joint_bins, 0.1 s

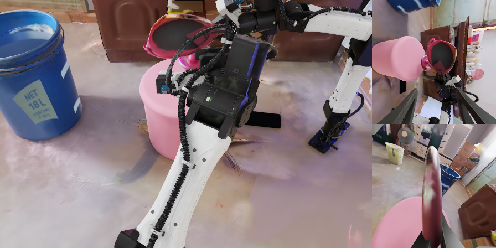R joints 42 91 99 -18 -9 -26, 350 -49 430, 62 77 -18, 75 -51 41, 10. L joints -75 80 113 -59 -45 -103, 200 125 478, 85 -42 -31, 23 -23 95, 69. Camera -153 517 865, 49 -48 -73, -70 -71 0

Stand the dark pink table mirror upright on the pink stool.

119 133 127 140 110 141 0 128 128 128 128 128 128 190
